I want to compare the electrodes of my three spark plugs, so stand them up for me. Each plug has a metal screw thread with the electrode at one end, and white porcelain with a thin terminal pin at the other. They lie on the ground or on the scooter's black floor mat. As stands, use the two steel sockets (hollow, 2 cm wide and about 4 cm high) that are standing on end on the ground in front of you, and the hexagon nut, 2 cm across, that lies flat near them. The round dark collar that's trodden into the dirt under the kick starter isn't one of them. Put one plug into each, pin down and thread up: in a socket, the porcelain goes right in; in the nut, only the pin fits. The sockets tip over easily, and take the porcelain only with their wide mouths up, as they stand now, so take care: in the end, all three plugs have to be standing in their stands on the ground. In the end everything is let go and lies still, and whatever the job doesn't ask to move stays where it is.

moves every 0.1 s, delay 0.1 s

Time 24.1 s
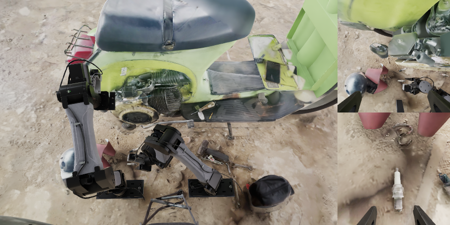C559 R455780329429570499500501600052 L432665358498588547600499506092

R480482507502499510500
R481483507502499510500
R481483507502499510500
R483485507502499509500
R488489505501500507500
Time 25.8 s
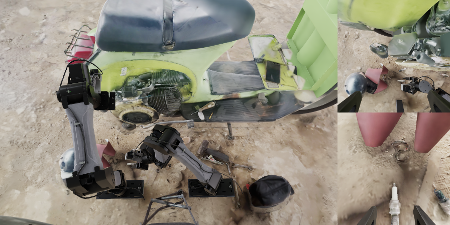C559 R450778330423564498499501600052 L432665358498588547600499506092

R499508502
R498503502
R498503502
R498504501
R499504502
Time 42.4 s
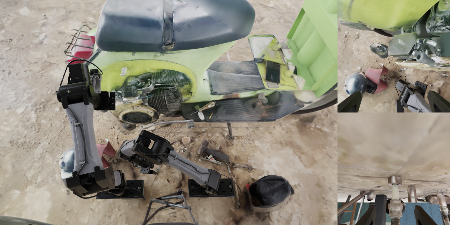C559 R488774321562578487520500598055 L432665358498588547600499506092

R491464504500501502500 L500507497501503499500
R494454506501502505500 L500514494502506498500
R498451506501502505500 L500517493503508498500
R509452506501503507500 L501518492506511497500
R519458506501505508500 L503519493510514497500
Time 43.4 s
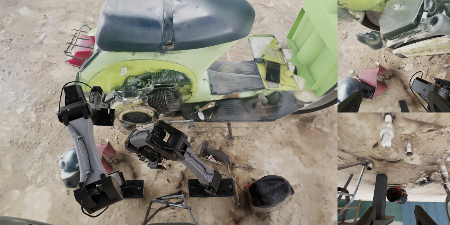C559 R501751321559579482525503597055 L432682351510587548599494491092

R510483512505504514500 L506517498511515498500
R508485514506504515500 L507516501513516499500
R513486513507503515500 L508520502514518499500
R525481512507504515500 L508532496513518498500
R513484514507504514500 L507520499511515498500
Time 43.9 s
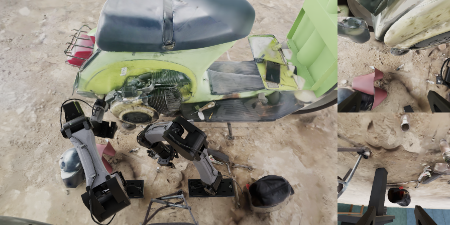C559 R513743322551584479531505595055 L433695347520583552597492477092

R512485515508503514500 L508519502512516499500
R516487514508502513500 L509521504513517499500
R527482512508503513500 L511533500512517498500
R516486515509502512500 L509522501510514498500
R517486515509501511500 L509522504510514498500
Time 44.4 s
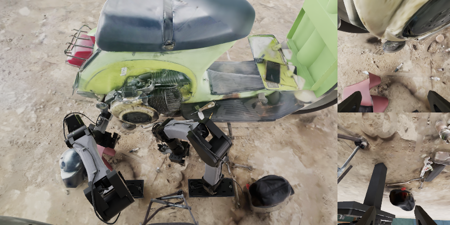C559 R524736323538590478537507593055 L435709344529580553592492461092

R523486513509501510500 L509526506510515498500
R532482513509503511500 L511538503508517497500
R522485514509502509500 L509526503506513497500
R524485513509500507500 L508524505508513498500
R529486510508500506500 L509526506509514498500
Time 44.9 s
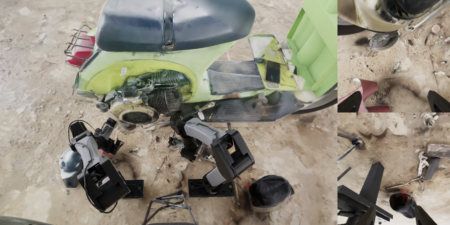C559 R533730326525595481542507590055 L437721344538577551585493447092

R538482510509502508500 L513537503507516497500
R528485510508501506500 L511526502506513497500
R528486511508499505500 L511524505508514497500
R531486511508500504500 L512526506510515497500
R539483514510503505500 L516537503508517496500
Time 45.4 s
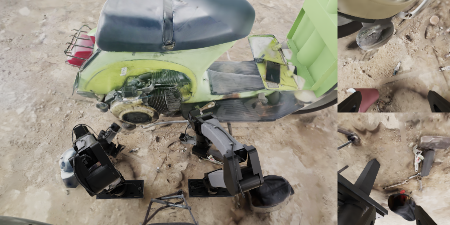C559 R546724328515597483548507587055 L438735345546575547576495435092

R528485513510501504500 L515526501507513496500
R527484515510500504500 L515524505508514497500
R530482520511501504500 L515526507509515497500
R539478524514505505500 L519536505507517496500
R527481524514502504500 L515524503507513496500
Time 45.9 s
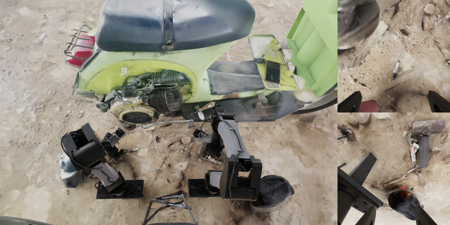C559 R559720329509598484556508583055 L441748345553574541565495425092

R522483522513500504500 L513522508508513498500
R521484522512499504500 L513525512508513498500
R526483523512503504500 L516532511505514497500
R521486522511502502500 L514523509505511497500
R516489520510500502500 L511518509505509498500
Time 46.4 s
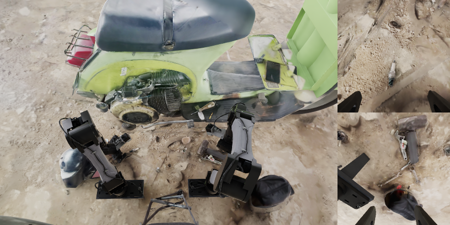C559 R569716332503599490561506579055 L444762346559574534553497415092

R513491518510500501500 L510515509505507498500
R515490518510501501500 L511517506502507497500
R514491518509501500500 L512516503501506497500
R513491518509501500500 L511513501501506497500
R510492517509501499500 L510510499500505497500
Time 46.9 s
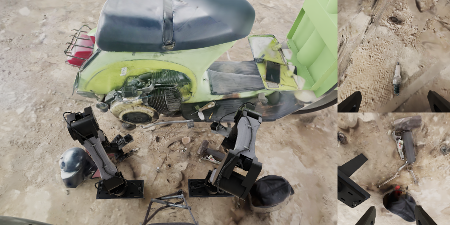C559 R572714333499600492561507579055 L446769350559574532547501412092

R508493516508501499500 L509509498500503497500
R507493516508501498500 L508509497499503497500
R507493516508501498500 L509510496499503496500
R507493516508501498500 L509511495498502496500
R507493516508501498500 L509508495498502496500
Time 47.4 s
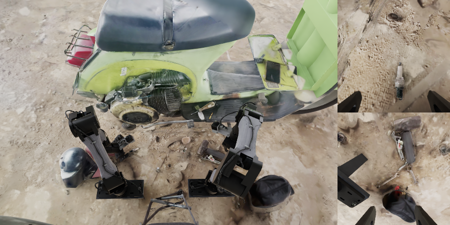C559 R573714334499600493561507579055 L446773351560574532545502411092

R506494514508501498500 L509504494498502496500
R505497511506501498500 L508502495498502496500
R504498509505500498500 L508501495498502496500
R504498507504500498500 L509501494498502496500
R503498504503500499500 L509501492498502496500
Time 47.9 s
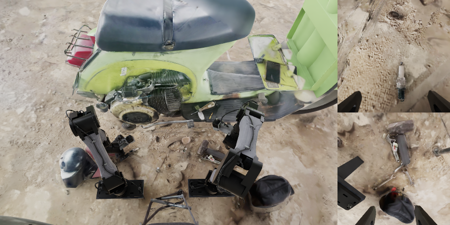C559 R574713337499600497562503579055 L446774352560574532544503410092

R502498502 L509501493498502496500
L507500494498501497500
L506499496499501497500
L504498497499500497500
L503498497
